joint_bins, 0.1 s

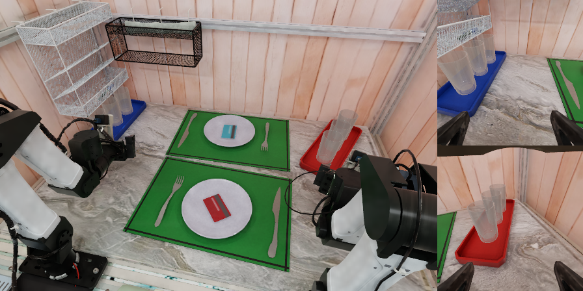R joints -4 89 11 66 17 3, 353 -375 107, 91 -35 -20, -36 -93 0, 92. L joints -1 90 13 64 -10 -3, 367 329 110, 96 16 -21, 17 -99 1, 92. Camera -173 -117 627, 73 15 -67, 20 -98 0

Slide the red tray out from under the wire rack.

134 122 135 110 135 132 146 128 128 128 128 128 128 255
